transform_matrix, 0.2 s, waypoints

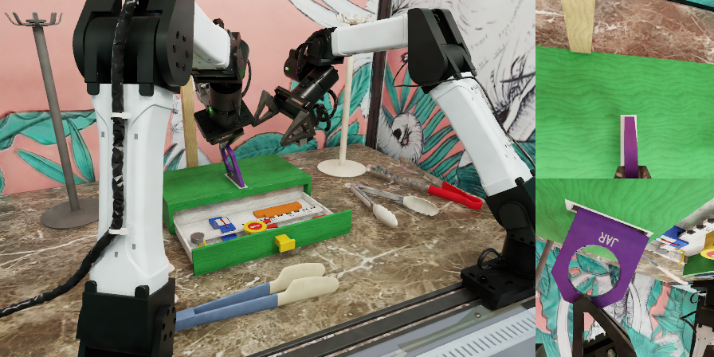R 422 -44 182, -10 79 -60, -93 -29 -23, 93. L 443 54 165, 63 -16 -76, 5 -97 24, 8. Camera -320 291 410, 84 -37 -38, -40 -91 0
right matrix: 0.355 -0.929 -0.105 0.422 -0.535 -0.294 0.792 -0.044 -0.766 -0.225 -0.602 0.182; gripper: 0.093
left matrix: 0.771 0.051 0.635 0.443 0.194 -0.968 -0.158 0.054 0.607 0.244 -0.757 0.165; gripper: 0.008

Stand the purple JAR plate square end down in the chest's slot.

right matrix: 0.355 -0.929 -0.106 0.422 -0.535 -0.294 0.792 -0.044 -0.767 -0.224 -0.601 0.182
left matrix: 0.773 0.052 0.632 0.446 0.164 -0.979 -0.120 0.051 0.613 0.196 -0.766 0.159; gripper: 0.000
